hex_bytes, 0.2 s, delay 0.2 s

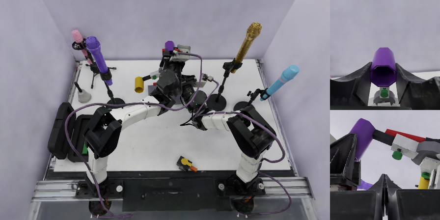R 13 656 580, -36 -27 89, -10 96 25, 0. L 17 582 624, -2 -26 97, 99 16 6, 41. Camera 948, -1 86 51, 100 1 0

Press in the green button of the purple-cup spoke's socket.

81284186B7FA8057F8FFF800800800800800800FFF
